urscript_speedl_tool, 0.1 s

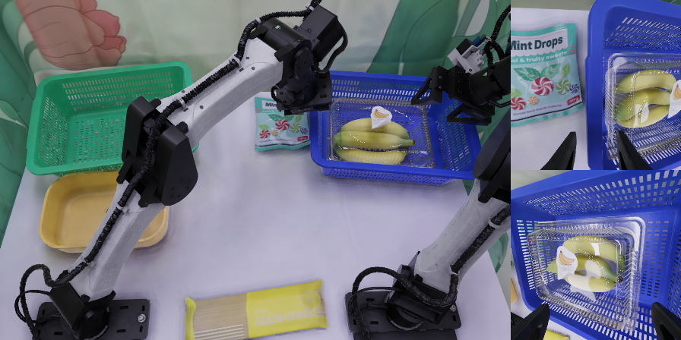R 355 613 495, -42 88 24, 89 45 -8, 93. L 115 634 513, 32 91 25, 95 -31 -8, 39. Camera 768, 0 87 50, 100 0 0

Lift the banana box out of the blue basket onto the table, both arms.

speedl(in_tool([-0.006, 0.002, 0.009, 0.00, 0.00, 0.00]), a=5) # right
rq_move(1) # right
speedl(in_tool([0.000, 0.000, 0.000, 0.00, 0.00, 0.00]), a=5) # left
rq_move(146) # left
